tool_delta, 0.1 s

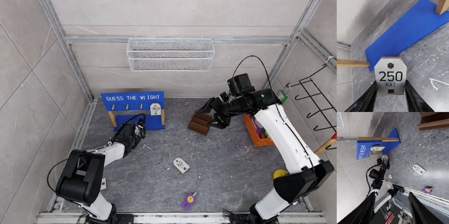R 152 573 452, -67 70 22, 63 71 -32, 64. L -196 822 523, -9 71 70, 81 46 -36, 51. Camera 891, 1 77 64, 100 -1 0

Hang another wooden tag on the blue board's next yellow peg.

R500500500500500500501 L543489484516526480458
